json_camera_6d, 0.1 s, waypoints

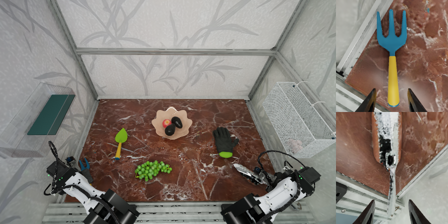R 491 347 762, 20 40 90, 63 -75 19, 51. L -407 328 786, -23 34 91, 83 -42 36, 47. Camera 893, 1 -64 -77
{"right": {"position": [0.491, 0.347, 0.762], "rotation": [-0.750, -0.525, 0.401, 0.630, -0.753, 0.191], "gripper": 0.051}, "left": {"position": [-0.407, 0.328, 0.786], "rotation": [-0.507, -0.843, 0.182, 0.831, -0.421, 0.364], "gripper": 0.047}}

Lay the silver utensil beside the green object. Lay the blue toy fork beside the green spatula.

{"right": {"position": [0.513, 0.373, 0.811], "rotation": [-0.767, -0.498, 0.406, 0.631, -0.699, 0.335], "gripper": 0.050}, "left": {"position": [-0.420, 0.345, 0.834], "rotation": [-0.499, -0.844, 0.197, 0.838, -0.412, 0.358], "gripper": 0.048}}
